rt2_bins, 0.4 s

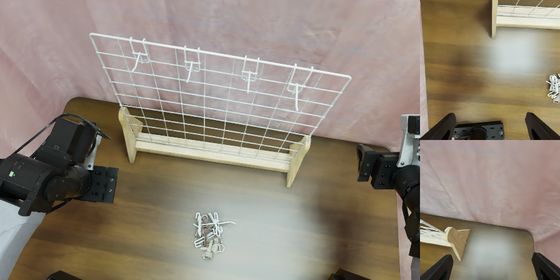R 274 -355 307, 82 0 -57, 0 -100 0, 92. L 227 238 241, 28 -3 -96, -11 -99 0, 82. Camera 16 2 947, 40 -1 -92, -1 -100 1

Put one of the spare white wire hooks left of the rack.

0 128 128 128 128 128 128 0 106 63 87 129 151 128 57
